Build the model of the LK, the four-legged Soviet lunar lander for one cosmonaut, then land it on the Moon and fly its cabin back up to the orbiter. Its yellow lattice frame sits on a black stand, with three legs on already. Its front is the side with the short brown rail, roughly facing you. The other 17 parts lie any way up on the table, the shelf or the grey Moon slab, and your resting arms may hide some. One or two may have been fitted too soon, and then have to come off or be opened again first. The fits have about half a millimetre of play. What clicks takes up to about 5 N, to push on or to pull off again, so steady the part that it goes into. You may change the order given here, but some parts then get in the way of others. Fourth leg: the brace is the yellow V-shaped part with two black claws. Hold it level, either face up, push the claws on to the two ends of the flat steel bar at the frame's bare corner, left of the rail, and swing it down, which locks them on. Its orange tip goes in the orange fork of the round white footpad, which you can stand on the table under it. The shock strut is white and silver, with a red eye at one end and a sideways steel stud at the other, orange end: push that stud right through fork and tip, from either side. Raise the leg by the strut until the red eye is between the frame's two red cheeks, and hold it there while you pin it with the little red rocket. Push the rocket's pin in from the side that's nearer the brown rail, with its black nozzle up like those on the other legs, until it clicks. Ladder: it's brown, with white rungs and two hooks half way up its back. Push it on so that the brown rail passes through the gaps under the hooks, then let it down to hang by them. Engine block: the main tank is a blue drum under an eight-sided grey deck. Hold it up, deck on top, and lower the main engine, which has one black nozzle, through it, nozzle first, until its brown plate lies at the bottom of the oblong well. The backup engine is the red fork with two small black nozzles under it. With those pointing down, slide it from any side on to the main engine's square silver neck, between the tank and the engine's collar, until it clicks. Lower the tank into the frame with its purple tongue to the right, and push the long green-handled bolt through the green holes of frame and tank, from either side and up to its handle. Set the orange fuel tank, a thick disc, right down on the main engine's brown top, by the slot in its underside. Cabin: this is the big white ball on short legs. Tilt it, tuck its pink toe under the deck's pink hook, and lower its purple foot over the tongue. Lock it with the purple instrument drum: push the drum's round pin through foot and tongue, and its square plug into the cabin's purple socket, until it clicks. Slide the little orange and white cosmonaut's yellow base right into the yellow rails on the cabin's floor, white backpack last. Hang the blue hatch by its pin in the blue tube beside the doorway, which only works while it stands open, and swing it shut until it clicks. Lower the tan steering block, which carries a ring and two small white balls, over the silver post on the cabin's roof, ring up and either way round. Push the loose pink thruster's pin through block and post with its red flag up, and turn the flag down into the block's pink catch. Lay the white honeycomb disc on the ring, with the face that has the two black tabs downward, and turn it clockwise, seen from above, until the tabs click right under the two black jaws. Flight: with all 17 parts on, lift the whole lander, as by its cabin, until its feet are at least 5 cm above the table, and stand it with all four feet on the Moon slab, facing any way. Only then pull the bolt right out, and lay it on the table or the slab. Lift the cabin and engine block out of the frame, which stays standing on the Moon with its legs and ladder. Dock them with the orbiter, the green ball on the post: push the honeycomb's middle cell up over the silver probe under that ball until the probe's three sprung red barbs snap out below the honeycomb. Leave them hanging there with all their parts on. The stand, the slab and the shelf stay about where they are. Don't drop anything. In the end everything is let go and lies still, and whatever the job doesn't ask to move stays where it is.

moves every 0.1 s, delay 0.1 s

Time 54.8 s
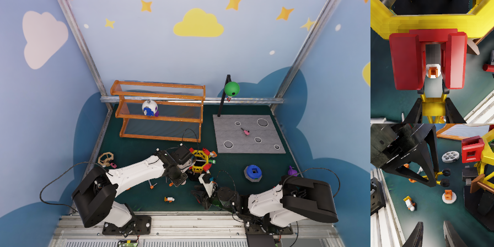C550 R514699314420538547558530576026 L498699327520597516564500423029

L506499505500499500490
L506500505
L506501505
L506501505
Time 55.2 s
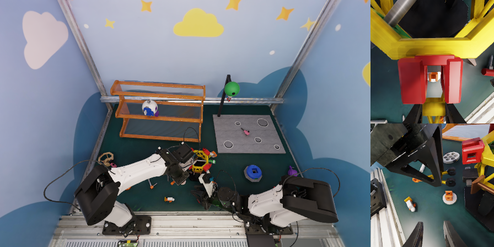C550 R513699314420538547558530575026 L500698329520597517564500423029

L504501503
L502501501
hold
hold
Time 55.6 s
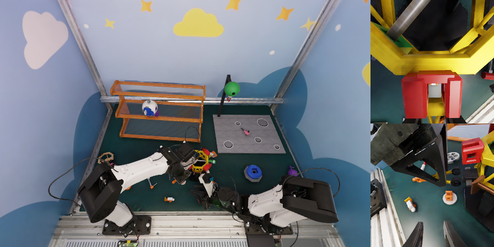C550 R513698314420537547558531575026 L501698330520597517564500423029

hold
hold
hold
hold
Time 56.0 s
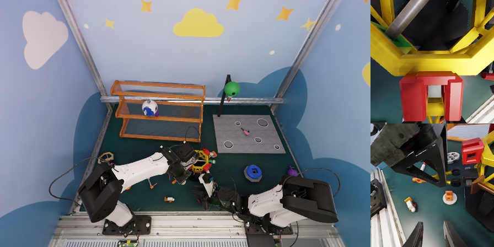C550 R513698314420537547558531575026 L501699330520597516565500424029

hold
L502500502
L504500503
L506499504
L506499504
L504499503
hold
